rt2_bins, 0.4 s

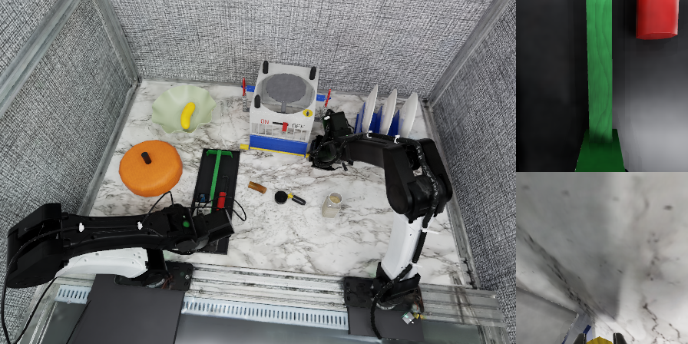R 422 -115 26, 39 35 -85, -92 9 -38, 17. L 110 190 32, 31 1 -95, 0 -100 -1, 20. Camera -161 22 871, 51 3 -86, 9 -100 1

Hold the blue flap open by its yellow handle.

0 128 128 128 128 128 128 255 128 128 128 128 127 128 255
